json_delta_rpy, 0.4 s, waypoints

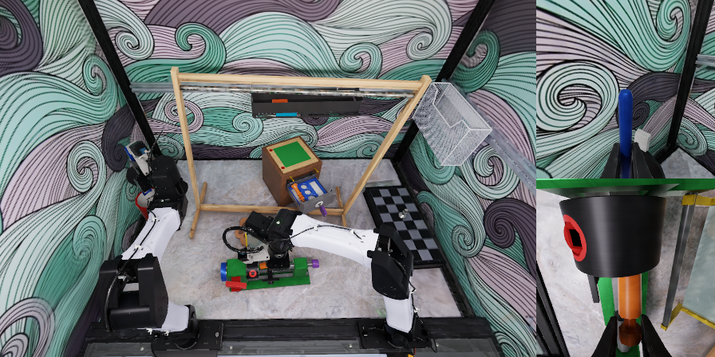R 187 46 105, 3 6 -100, 100 7 4, 18. L 400 466 345, 56 83 1, 83 -56 0, 9. Camera -128 68 888, 65 0 -76, -1 -100 0

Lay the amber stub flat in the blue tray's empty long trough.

{"right": {"position": {"x": -5.6, "y": 0.7, "z": 3.0}, "rotation": {"roll": 1.4, "pitch": 1.9, "yaw": 0.6}, "grip": 0.14}, "left": {"position": {"x": 0.0, "y": 0.0, "z": 0.1}, "grip": 0.00}}
